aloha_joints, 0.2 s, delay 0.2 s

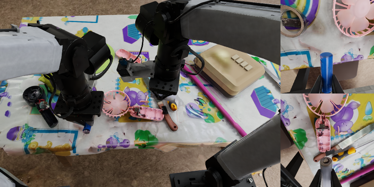R joints 26 86 62 -66 0 -46, 227 -120 113, 1 1 -100, 95 -31 0, 18. L joints -37 86 54 -60 5 -27, 180 76 77, -7 -5 -100, -17 -98 6, 18. Camera -84 -1 570, 57 -12 -82, -12 -99 6
[-0.639, 1.508, 0.945, -1.039, 0.090, -0.473, 0.19, 0.446, 1.498, 1.088, -1.156, 0.002, -0.810, 0.19]

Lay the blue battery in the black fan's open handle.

[-0.529, 1.402, 0.872, -1.117, 0.063, -0.893, 0.04, 0.568, 1.593, 1.021, -0.993, 0.047, -0.707, 0.04]
